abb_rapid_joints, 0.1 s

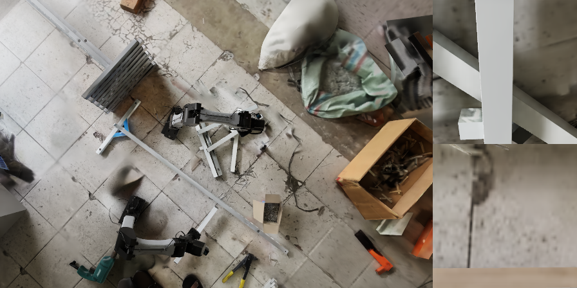R joints 11 108 79 -48 6 22, 396 -241 83, 24 -6 -97, -21 -98 1, 17. L joints 19 116 101 -73 2 -38, 374 425 123, 4 -2 -100, 84 -54 4, 51. Camera 326 233 1392, -3 4 -100, 91 42 -1
T_ROB_R: MoveAbsJ [10.7,107.8,78.8,-48.0,5.9,21.9], vmax, fine, tool0;
T_ROB_R: g_MoveTo 17.0;
T_ROB_L: MoveAbsJ [19.2,116.0,100.5,-73.1,1.8,-38.2], vmax, fine, tool0;
T_ROB_L: g_MoveTo 51.3;

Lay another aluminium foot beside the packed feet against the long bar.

T_ROB_R: MoveAbsJ [11.3,108.7,78.0,-46.4,6.0,22.4], vmax, fine, tool0;
T_ROB_R: g_MoveTo 0.0;
T_ROB_L: MoveAbsJ [20.1,118.1,101.5,-71.9,1.4,-37.4], vmax, fine, tool0;
T_ROB_L: g_MoveTo 51.9;
